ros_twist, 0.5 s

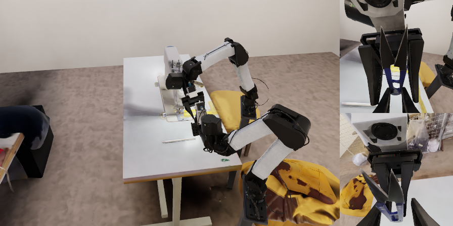R 262 66 202, -44 79 -43, 90 35 -27, 49. L 258 68 194, 33 -94 -11, -92 -35 17, 20. Camera 210 951 885, 16 -78 -61, -98 -20 0

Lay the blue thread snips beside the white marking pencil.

right_twist: {linear: {x: 0.031, y: -0.088, z: 0.045}, angular: {x: 0.00, y: 0.00, z: 0.02}}
right_gripper: {position: 0.050}
left_twist: {linear: {x: -0.001, y: 0.062, z: -0.016}, angular: {x: 0.10, y: 0.24, z: 0.10}}
left_gripper: {position: 0.000}
